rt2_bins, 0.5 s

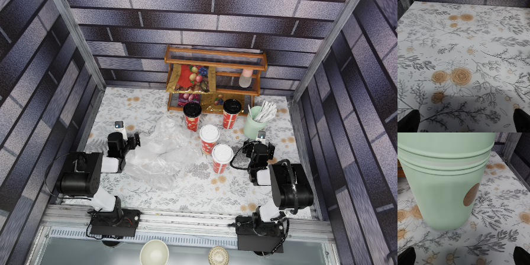R 370 -320 80, 89 -22 -40, -19 -97 12, 95. L 377 330 70, 88 11 -47, 13 -99 2, 95. Camera -161 -34 1002, 53 1 -85, 6 -100 2

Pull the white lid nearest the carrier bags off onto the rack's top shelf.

0 128 128 128 128 128 128 0 113 75 140 129 107 63 0
